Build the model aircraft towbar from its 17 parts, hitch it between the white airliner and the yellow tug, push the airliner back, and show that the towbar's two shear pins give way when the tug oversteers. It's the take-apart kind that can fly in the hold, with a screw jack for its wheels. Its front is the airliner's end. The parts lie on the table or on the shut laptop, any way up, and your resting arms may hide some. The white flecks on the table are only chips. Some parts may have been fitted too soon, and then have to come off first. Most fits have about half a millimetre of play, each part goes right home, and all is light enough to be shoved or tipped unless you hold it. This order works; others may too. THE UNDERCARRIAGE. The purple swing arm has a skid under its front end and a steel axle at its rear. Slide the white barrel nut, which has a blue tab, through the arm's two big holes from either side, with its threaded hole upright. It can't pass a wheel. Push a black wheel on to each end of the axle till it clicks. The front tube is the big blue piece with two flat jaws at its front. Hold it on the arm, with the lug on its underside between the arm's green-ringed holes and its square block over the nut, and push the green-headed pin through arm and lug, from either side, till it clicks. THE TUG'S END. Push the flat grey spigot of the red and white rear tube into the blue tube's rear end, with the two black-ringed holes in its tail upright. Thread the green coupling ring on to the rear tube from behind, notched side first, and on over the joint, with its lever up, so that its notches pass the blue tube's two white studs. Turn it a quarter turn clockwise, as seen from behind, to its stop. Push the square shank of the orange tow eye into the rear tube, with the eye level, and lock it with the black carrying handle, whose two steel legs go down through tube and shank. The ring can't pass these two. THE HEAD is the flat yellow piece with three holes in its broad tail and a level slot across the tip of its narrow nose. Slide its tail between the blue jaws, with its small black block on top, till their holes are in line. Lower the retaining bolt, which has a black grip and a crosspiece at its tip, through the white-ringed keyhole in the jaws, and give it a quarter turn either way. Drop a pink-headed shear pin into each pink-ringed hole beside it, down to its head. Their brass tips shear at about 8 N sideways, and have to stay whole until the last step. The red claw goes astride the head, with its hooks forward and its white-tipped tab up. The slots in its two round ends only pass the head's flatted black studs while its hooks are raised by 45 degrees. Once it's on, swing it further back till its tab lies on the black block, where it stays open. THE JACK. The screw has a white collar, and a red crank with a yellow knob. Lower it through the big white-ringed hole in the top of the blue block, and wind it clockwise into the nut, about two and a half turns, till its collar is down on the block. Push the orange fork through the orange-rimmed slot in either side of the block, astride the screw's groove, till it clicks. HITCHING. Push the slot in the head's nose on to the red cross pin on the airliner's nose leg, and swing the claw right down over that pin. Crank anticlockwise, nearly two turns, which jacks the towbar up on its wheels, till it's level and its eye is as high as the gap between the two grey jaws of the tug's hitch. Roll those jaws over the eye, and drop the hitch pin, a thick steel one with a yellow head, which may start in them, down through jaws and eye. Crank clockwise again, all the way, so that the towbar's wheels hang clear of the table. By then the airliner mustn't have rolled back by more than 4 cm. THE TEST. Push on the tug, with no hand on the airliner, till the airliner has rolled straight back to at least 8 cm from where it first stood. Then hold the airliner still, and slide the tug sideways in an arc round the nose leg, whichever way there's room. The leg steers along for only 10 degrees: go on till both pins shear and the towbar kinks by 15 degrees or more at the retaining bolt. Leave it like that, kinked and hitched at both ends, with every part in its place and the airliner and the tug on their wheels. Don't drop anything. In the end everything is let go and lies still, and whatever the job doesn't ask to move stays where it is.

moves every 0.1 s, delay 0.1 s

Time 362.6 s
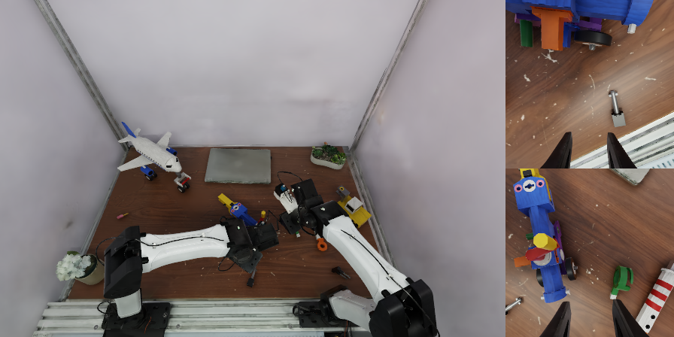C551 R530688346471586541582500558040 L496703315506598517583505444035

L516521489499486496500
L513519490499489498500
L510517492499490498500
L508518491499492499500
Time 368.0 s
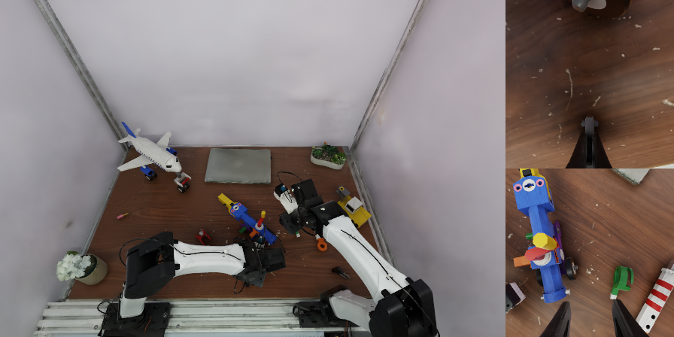C551 R530689346471586541582500558040 L499721309501599517594505467007

L487461532501488495494
L485466532502488495494
L483469533502488495494
L481471534502487495494
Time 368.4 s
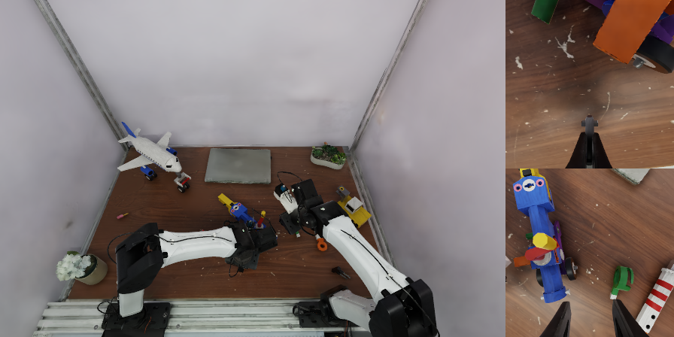C551 R530689346471586541582500558040 L493714320499599517598504479007

L478473534502486495494
L477475533502487496494
L474478531502486496494
L472480529502486496494
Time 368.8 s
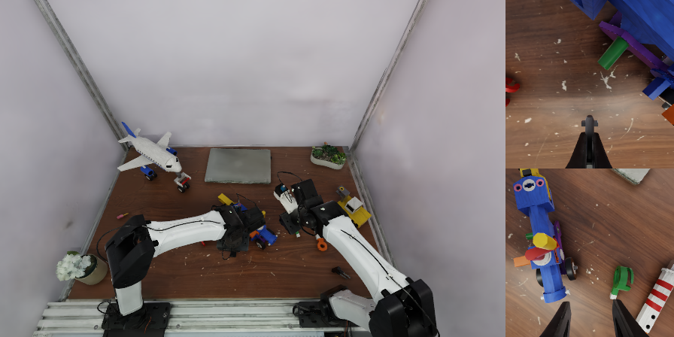C551 R530689346471586541582500558040 L485710331498598517600503494007

L471482527502486496494
R502500500 L468484526502486496494
R504500501500502499500 L467486524502486496494
R505501501 L467487523502486496494
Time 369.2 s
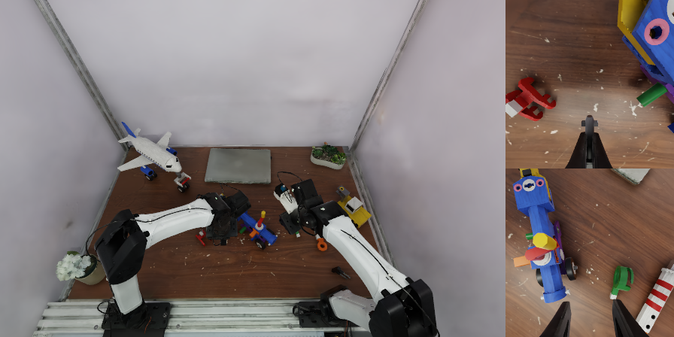C551 R530689346471586541582500558040 L472709341495598517599503511007

R491496497502500495500 L467486522503486496494
R478490493505498491500 L467486522503485496494
R467485490507497489500 L467487521504485496494
R467478491509498490500 L467487521505485495494
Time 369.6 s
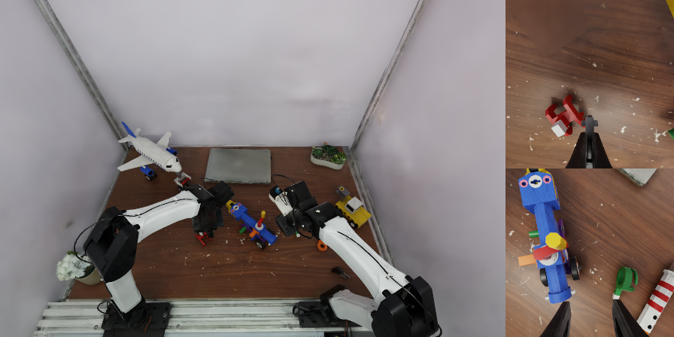C551 R525689344474587541579495561040 L461709347493598516597503525007

R471475492511500492500 L468487520505485495494
R473475491511500493500 L468486521506485495494
R483481494509502495500 L480486517506489495494
R483480493509502496500 L484497510505492496494
